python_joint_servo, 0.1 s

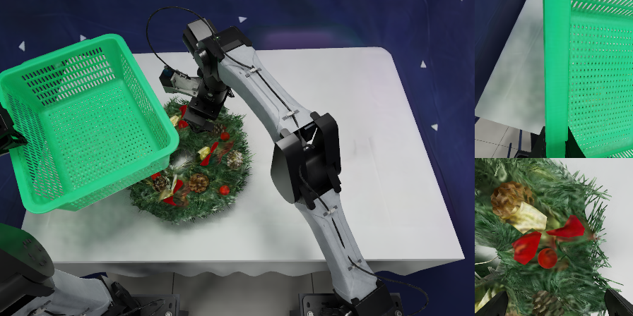R joints 32 145 143 -76 -12 -38, 435 84 100, 7 29 -96, 95 -31 -3, 92. L joints 39 94 99 -84 16 6, 280 398 242, 32 -10 -94, 49 -84 25, 15. Camera -4 3 747, 44 0 -90, 0 -100 0
right.servo_j([0.558, 2.530, 2.499, -1.320, -0.210, -0.666])
right.gripper.move(0.092)
left.servo_j([0.686, 1.640, 1.727, -1.466, 0.283, 0.101])
left.gripper.move(0.015)

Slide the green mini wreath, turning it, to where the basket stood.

right.servo_j([0.564, 2.540, 2.532, -1.325, -0.229, -0.685])
left.servo_j([0.687, 1.629, 1.728, -1.463, 0.291, 0.097])
left.gripper.move(0.000)
